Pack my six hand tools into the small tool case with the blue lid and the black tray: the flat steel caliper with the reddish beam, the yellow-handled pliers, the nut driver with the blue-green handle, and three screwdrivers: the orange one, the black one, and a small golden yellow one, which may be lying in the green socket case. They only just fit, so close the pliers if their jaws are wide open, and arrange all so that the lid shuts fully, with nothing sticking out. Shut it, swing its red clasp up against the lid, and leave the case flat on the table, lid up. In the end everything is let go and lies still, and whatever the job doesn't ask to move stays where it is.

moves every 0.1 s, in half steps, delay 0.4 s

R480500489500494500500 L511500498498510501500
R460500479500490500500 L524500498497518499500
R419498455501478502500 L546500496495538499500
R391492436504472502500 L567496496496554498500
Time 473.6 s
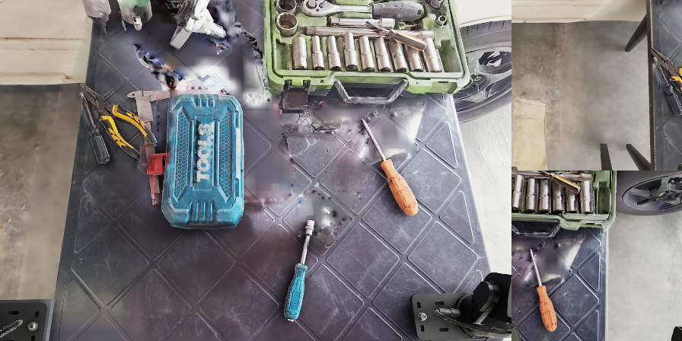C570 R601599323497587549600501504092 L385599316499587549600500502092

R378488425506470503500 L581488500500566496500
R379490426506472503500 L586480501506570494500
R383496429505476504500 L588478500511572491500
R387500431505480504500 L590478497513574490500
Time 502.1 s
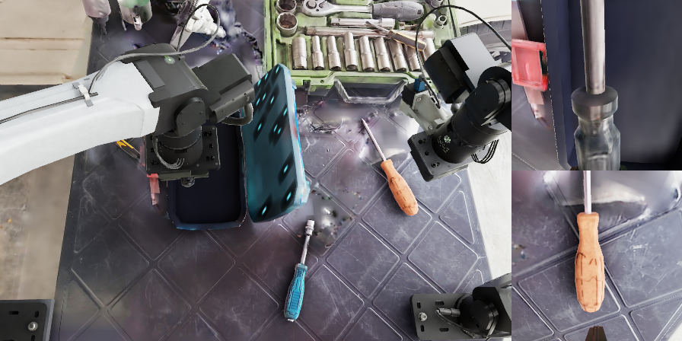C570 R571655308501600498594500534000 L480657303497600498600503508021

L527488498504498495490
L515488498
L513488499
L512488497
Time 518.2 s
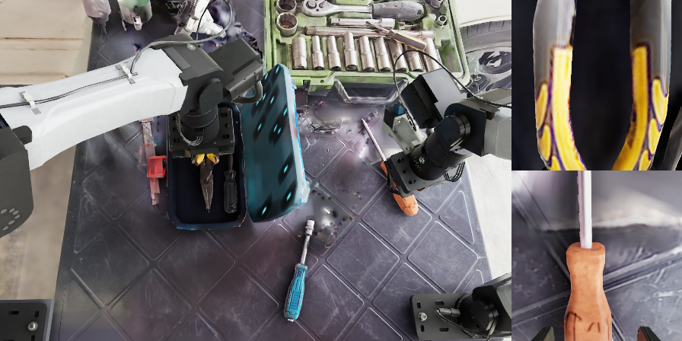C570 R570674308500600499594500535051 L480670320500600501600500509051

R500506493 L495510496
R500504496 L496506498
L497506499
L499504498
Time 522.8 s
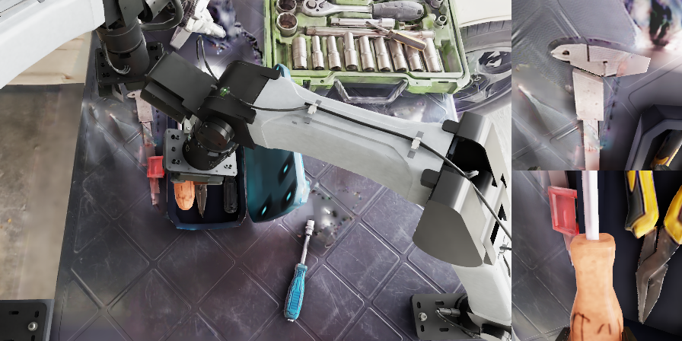C570 R474659303464593489593537506029 L453659341498600498598502519066

R490486503
R495490503
R497494502
hold
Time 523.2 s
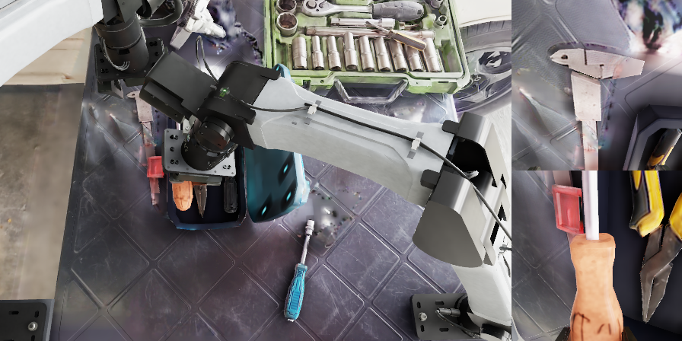C570 R473658303463592489592538506029 L453658342499600499598501517066

hold
hold
hold
hold
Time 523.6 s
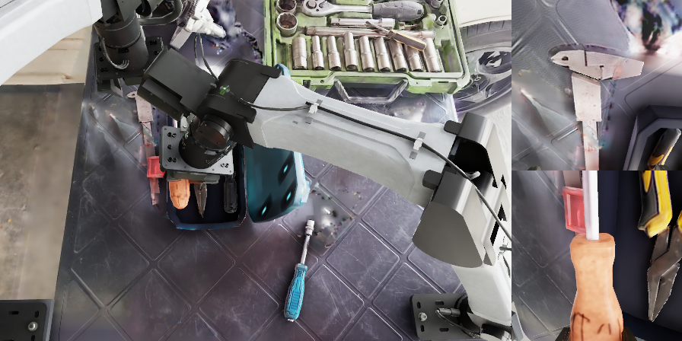C570 R472657303462592490592539506029 L453657342499600499599501517066

R512504500499502491490 L496510500500498500475
R522506501499506482490 L492520498500496500475
R532512503500510472490 L484534493498496501488
R538520506504514467490 L478546485
R543524510509516463490 L479548484
R546524513509516460490 L485544486
R547528517512516461490 L491542489
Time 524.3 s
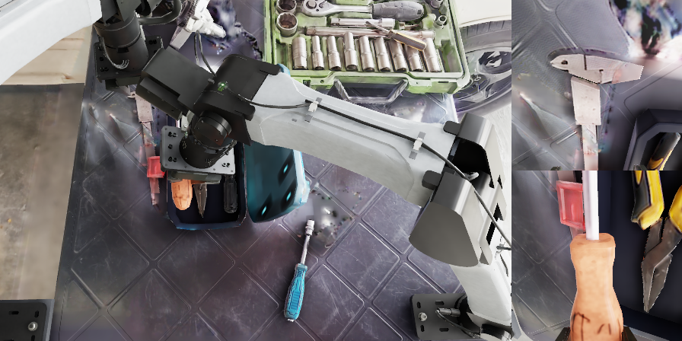C570 R475656302468594487594533504029 L453660343499600500598501518042

R546534520514518460490 L492544486
R538542518512514468490 L492540486
R530548515512512477490 L492538486
R523542512510508485490 L495532487
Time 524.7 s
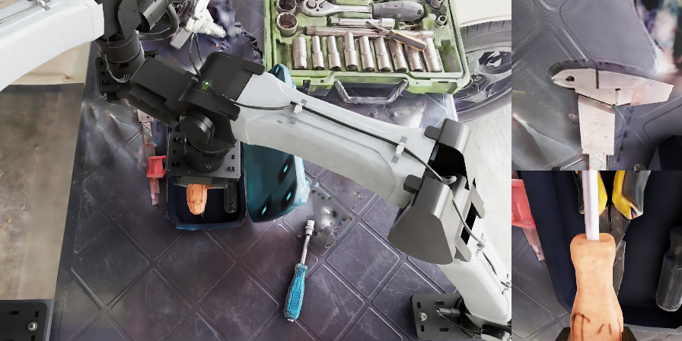C570 R480658301484598489599516499029 L451668343499600499598501519041

R523540508506504487490 L492530486
R525534504504502486490 L491528484
R524528502502502487490 L493526483495500503500
R524526502502502487490 L491524484
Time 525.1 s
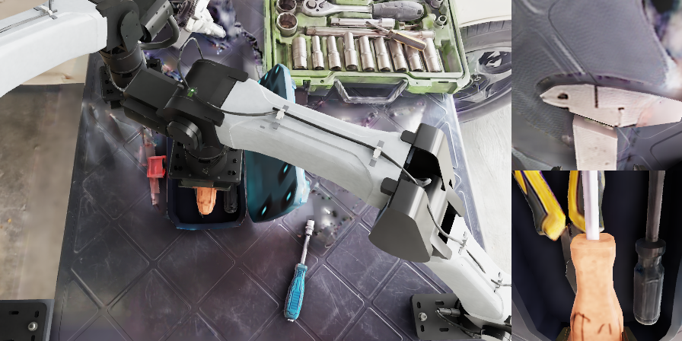C570 R483663303495600493600504493029 L451673343500600500598500519041

R524526502502502487490 L491520484
R524526502502500487490 L491520484
R524526502502500487490 L493518483
R523526500502500487490 L493518483
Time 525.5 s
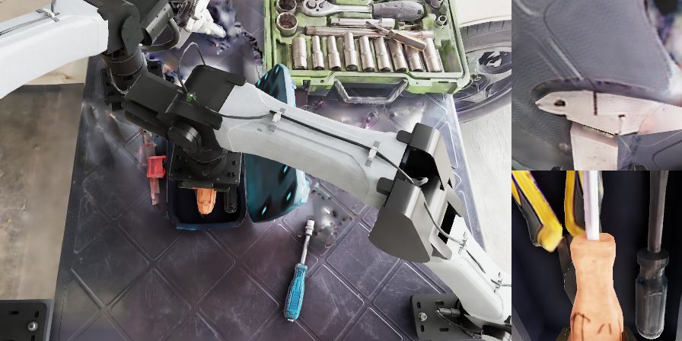C570 R483665303496600495600504492029 L451674343500600501598500519041

R523526500502500487490 L493512488
R519518501501500490490 L497506495
R513510502
R507506500
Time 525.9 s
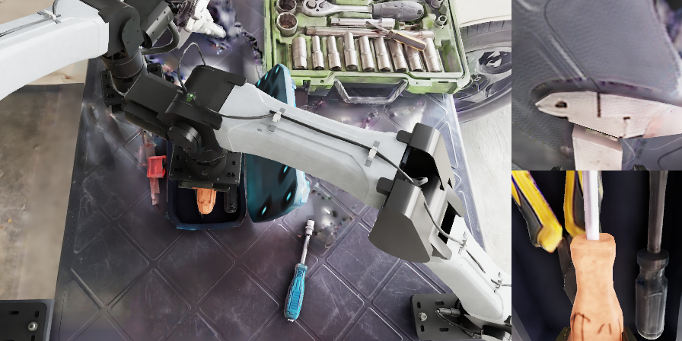C570 R484666303497600495600503492029 L450676341499600499598501519041

R504504500
hold
hold
hold
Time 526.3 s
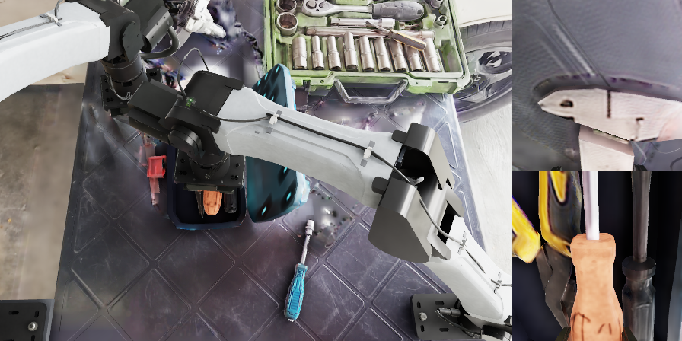C570 R486667303501600496600499492029 L450677341499600499598502519041

hold
R500500500500500500514 L502500499500500500460
R500500500500500500509 L500500500500500500460
R500500500500500500507 L499500498498500501477
L499500498498500501477
